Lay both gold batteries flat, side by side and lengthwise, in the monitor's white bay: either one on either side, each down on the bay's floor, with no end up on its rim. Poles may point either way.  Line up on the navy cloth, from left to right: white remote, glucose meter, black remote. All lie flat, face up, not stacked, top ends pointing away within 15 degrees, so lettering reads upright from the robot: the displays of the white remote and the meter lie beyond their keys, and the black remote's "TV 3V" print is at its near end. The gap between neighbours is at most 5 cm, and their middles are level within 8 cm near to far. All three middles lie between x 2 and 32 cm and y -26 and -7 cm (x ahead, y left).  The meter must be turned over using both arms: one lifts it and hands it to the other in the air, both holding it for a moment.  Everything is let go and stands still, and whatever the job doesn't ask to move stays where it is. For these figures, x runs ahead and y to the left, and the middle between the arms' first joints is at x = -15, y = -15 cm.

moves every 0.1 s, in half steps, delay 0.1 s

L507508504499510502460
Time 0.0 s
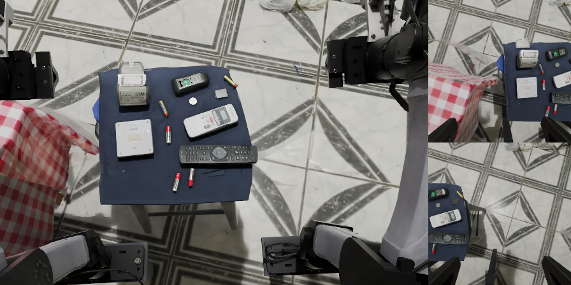C570 R552629331498587549600498506092 L415628326498588548600500504092

L512518507497518505460
L522530510497532510463
L531536518496544514483
L536536521498552515491
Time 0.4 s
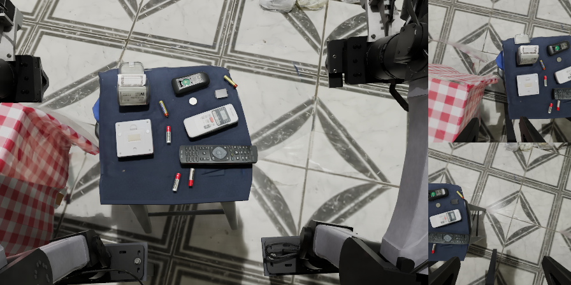C570 R552629331498587549600498506092 L417633326500590544600502494037

L537534524500554516500
L537536524500556516500
L539538525500558516500
L539538525498558515500
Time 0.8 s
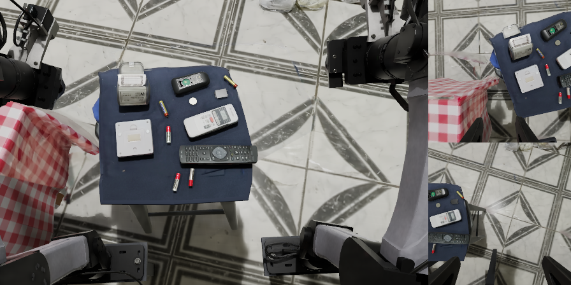C570 R552629331498587549600498506092 L422640329504591540595510469037

L539538525499558513500
L541540526499558513500
L542542524497558512500
L544542523497558512500
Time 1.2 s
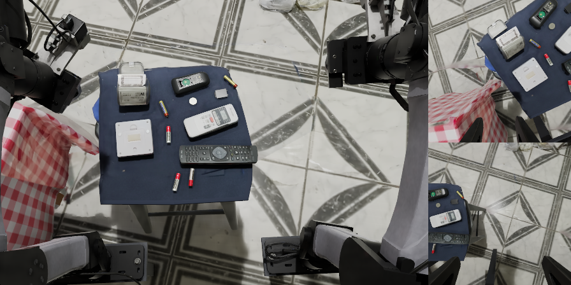C570 R552629331498587549600498506092 L427646332507593536582515445037

L543542522497558512500
L544542520496558511500
L542542519495558513500
L542544519495558513500
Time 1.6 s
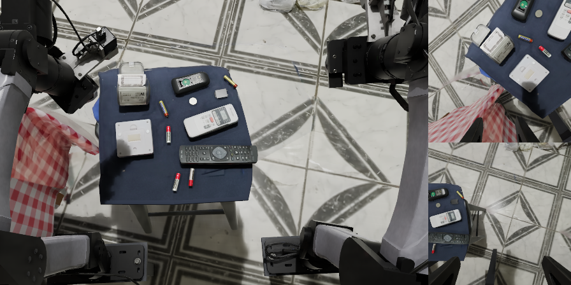C570 R552629331498587549600498506092 L433653335509595531564518425037

L539546516495558513500
L538546515495558513500
L538544515495558513500
L538546515494558515500
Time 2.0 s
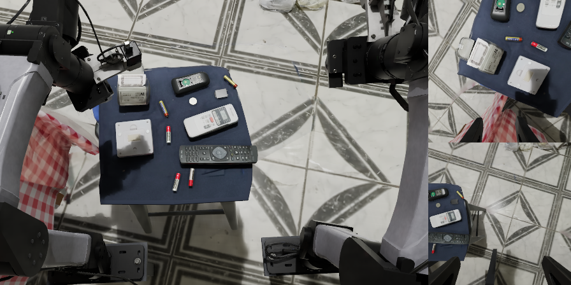C570 R552629331498587549600498506092 L439660338511596525541519411037

L536548514494556515500
L534548513493556517500
L531548511494556518500
L531548511493556519500
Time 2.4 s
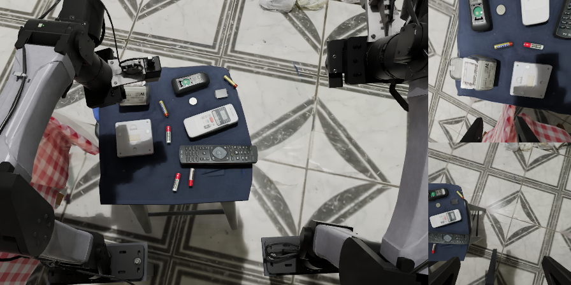C570 R552629331498587549600498506092 L445668341510598519514517403037

L531546511494556518500
L531548511492556518500
L530546512492556518500
L529542514493556517500
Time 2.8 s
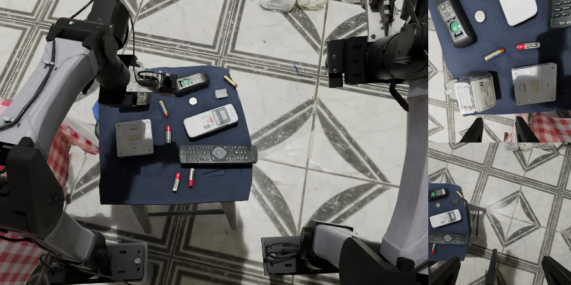C570 R552629331498587549600498506092 L451676343507599512487513402037

L530536520495556516500
L530532520497556517500
L531534518494556518500
L529538517494556518500
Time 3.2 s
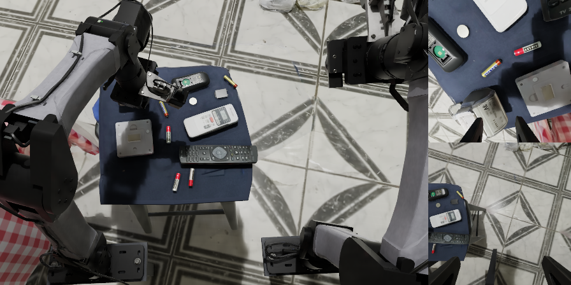C570 R552629331498587549600498506092 L456683345503600509461509408037

L528536516494552518500
L519526511495542513500
L514522508496534511500
L509518505497526510500
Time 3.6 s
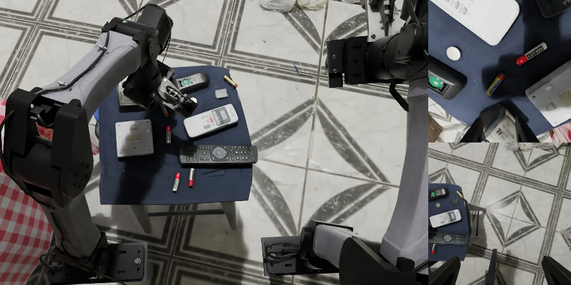C570 R552629331498587549600498506092 L461689347499600507443505418037

L506520501496522507500
L506520501496518507500
L505520499494516506500
L506522497493516508500
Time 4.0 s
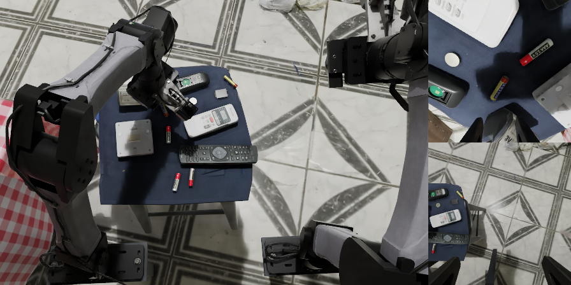C570 R552629331498587549600498506092 L462691349498600508437505422037

L506524494493516508500
L506520494493514508500
L503514495494510506500
L501510491493508505500
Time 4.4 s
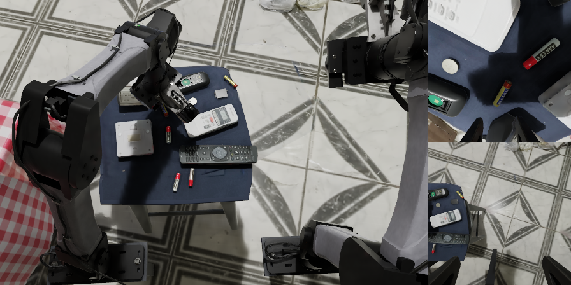C570 R552629331498587549600498506092 L463694349497600508433504425037

L499508490493506505500
L499506490493506505500
L499506490493506505500
L499506490493506505500
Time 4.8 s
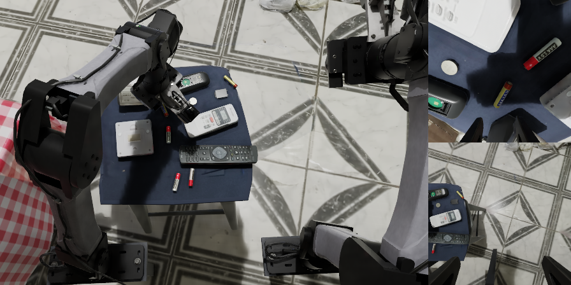C570 R552629331498587549600498506092 L463694349496600507433503426037

L499504490495504504500
L499500490495504504500
L497498489
L496498491
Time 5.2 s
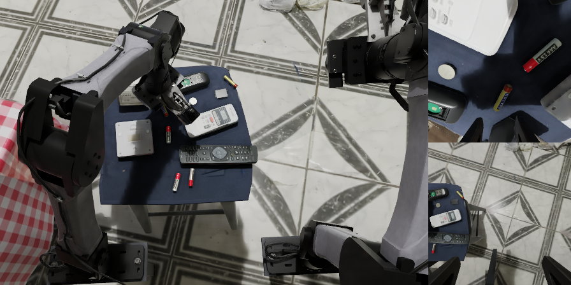C570 R552629331498587549600498506092 L463695349495600506431501428037

L497500494
L498500496
hold
hold
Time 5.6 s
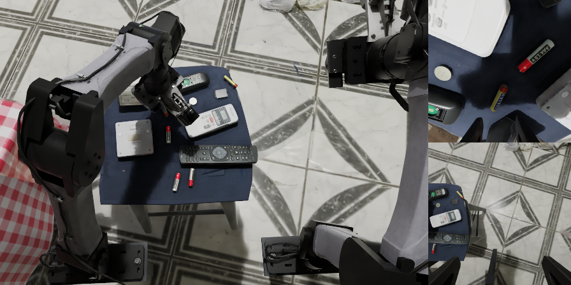C570 R552629331498587549600498506092 L463695348494600505431500428037

hold
L503506499
L505514496
L505524496
L503532495
L502540497
L500542500
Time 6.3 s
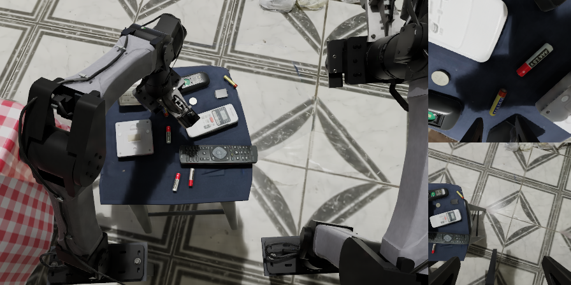C570 R552629331498587549600498506092 L463697347494600504430498428037

L502532504
L503528506
L503526506
L502524504
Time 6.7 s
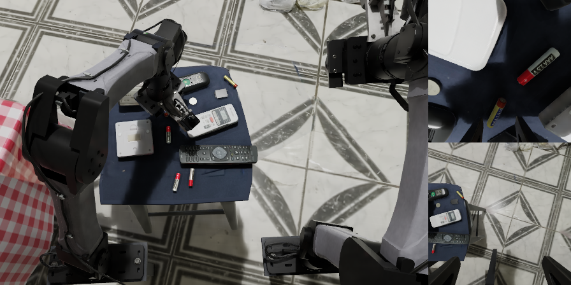C570 R552629331498587549600498506092 L463700347494600504430499428037

L501526503
L501526503
L501526503
L499528502
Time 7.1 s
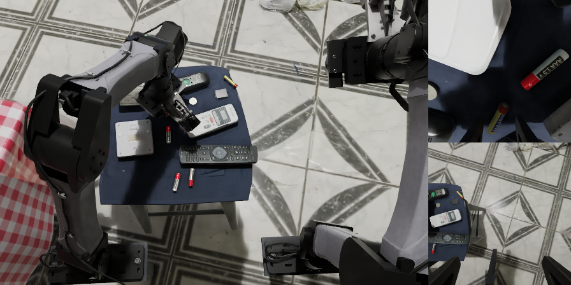C570 R552629331498587549600498506092 L463702347494600504430499428037

L499522502
L500518500
L499514502
L500514500
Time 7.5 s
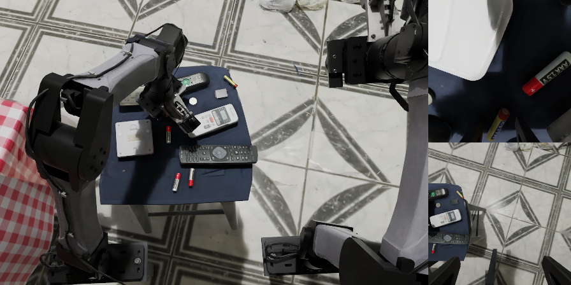C570 R552629331498587549600498506092 L463704347494600504430499428037

L500512500
L500512500
L500510500
L500508500
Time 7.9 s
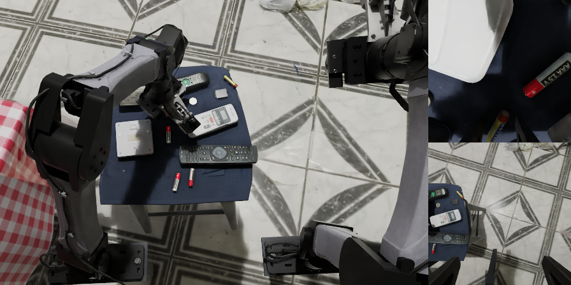C570 R552629331498587549600498506092 L463704347494600504430499428036

L500508500
L500508500501498498464
L500508500501498498464
L496508495498498499486
L498508499501498498492
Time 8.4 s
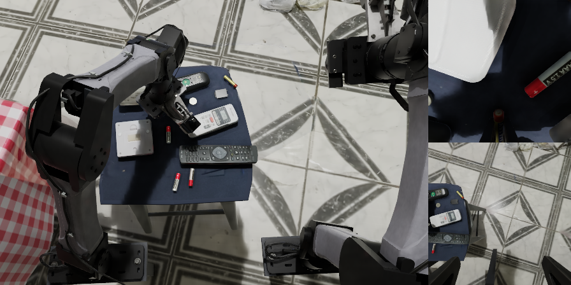C570 R552629331498587549600498506092 L463704348494600505430499428009

L498508499501498498492
L498508499499498497492
L498508499
L499508497
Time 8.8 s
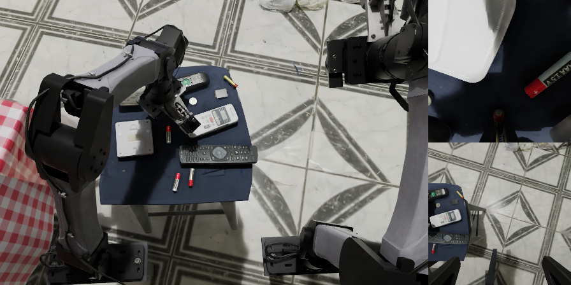C570 R552629331498587549600498506092 L463704348494600506430500428009

L499508497
L499508497
L499508497
L501508498
L501508498
L499508497
L499490497
L499474497
L501450498
L501426498
L497388501498492499492
L493358505501488498492
L481366505501474498492
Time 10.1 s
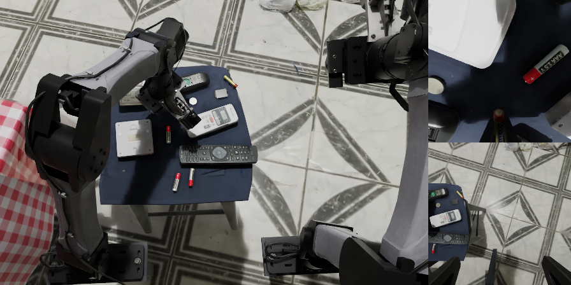C570 R552629331498587549600498506092 L464696350493600505431499428009

L467388502498460499492
L454418499496450500492
L451438502493446500492
L453456505493444500492
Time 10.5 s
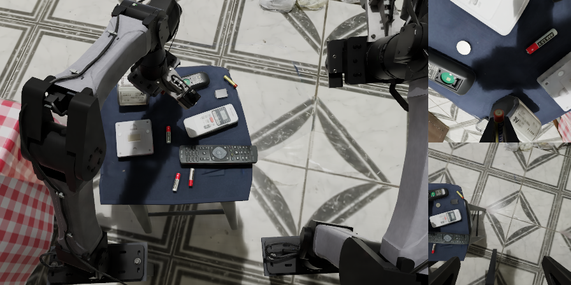C570 R552629331498587549600498506092 L460684353493600505445501417009

L457472507491444499492
L459486507490444501492
L459488507490444501492
L470484504493458500492
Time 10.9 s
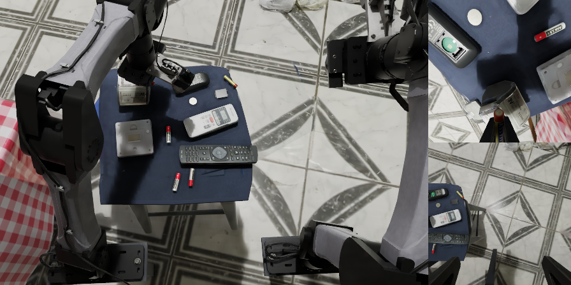C570 R552629331498587549600498506092 L454683357492600501467499406009

L473482503493462500492
L474482501493464500492
L475484504496464500492
L477486500496470500492
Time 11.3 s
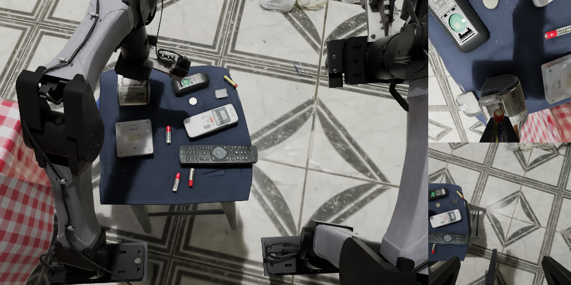C570 R552629331498587549600498506092 L451682359492600499482497402009

L479488500493474500492
L481488501493474500492
L478492501490472501492
L476492498490472501492
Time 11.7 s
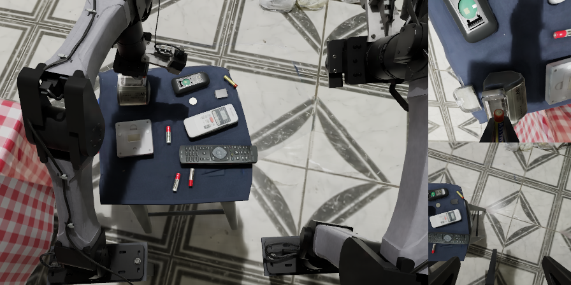C570 R552629331498587549600498506092 L449683361491600496492496400009

L480488495493478500492
L486486492493484500492
L491482492496488500492
L492484493496492500492
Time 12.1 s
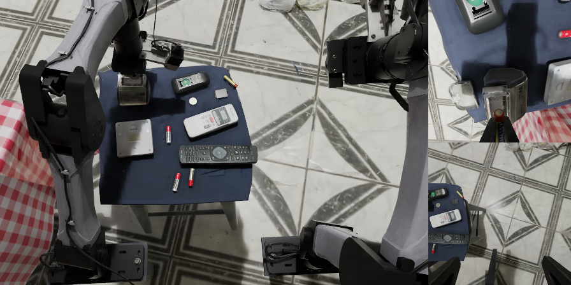C570 R552629331498587549600498506092 L447684362491599494499494400009

L492486491496492500492
L491486492496494500492
L492488493498494499492
L494492494
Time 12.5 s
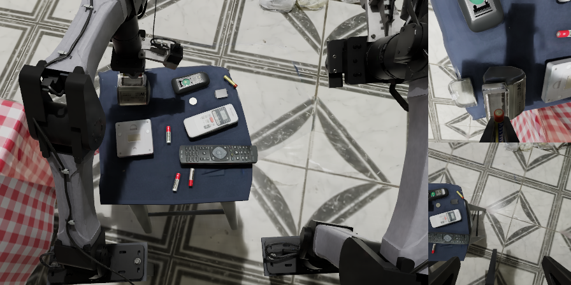C570 R552629331498587549600498506092 L446682361491599493501493400009

L499496495
L502496497
L503496499
hold
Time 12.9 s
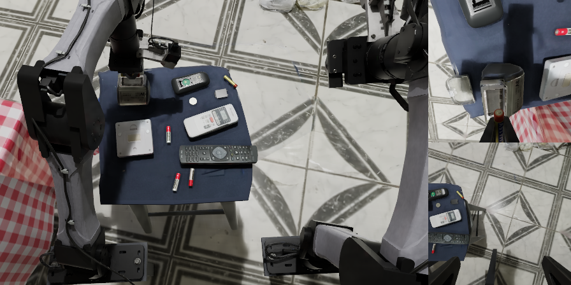C570 R552629331498587549600498506092 L446682361491599492503492400009

L503496499
L503496499
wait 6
L502496501
L501496503
L501496503
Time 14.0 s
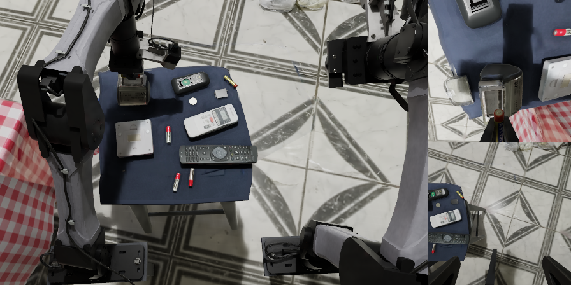C570 R552629331498587549600498506092 L446683360491599491503491400009

L501496503
L501494503
L501494505
L501494505
L500498504
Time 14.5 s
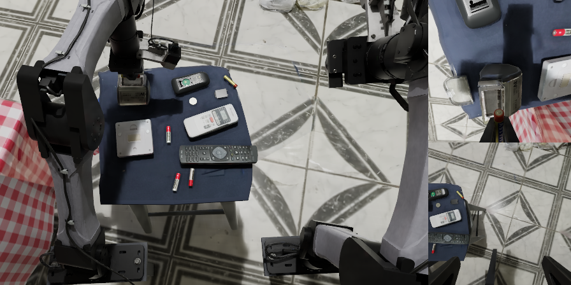C570 R552629331498587549600498506092 L446682360491599491503491400009

L500498504
L500498504
L498508503
L495516501
L494518499
L494520499
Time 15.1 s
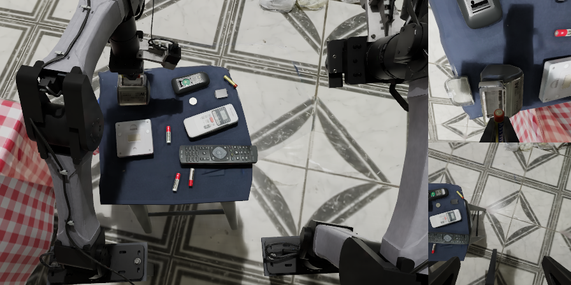C570 R552629331498587549600498506092 L446684360491599492503492400009

L495518501
L495516501
L495514501
L496514502
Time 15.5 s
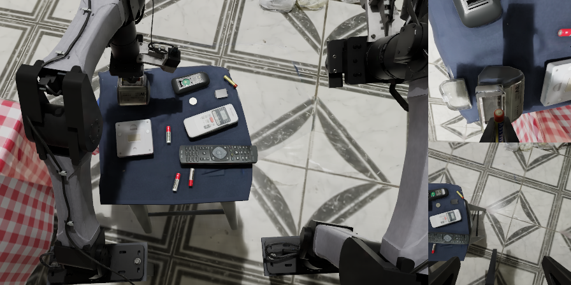C570 R552629331498587549600498506092 L445686360491599492503492400009

L497514501
L497514501
L497514501
L497510501
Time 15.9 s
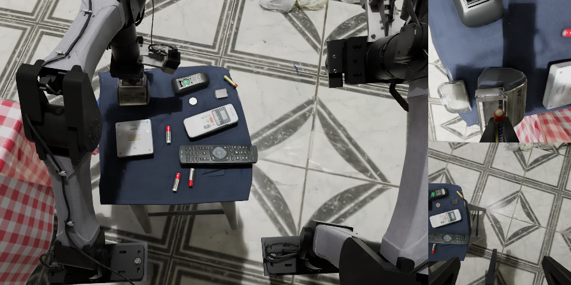C570 R552629331498587549600498506092 L445687360491599492503493400009

L497508501
L497508498
L497508498
L498506496
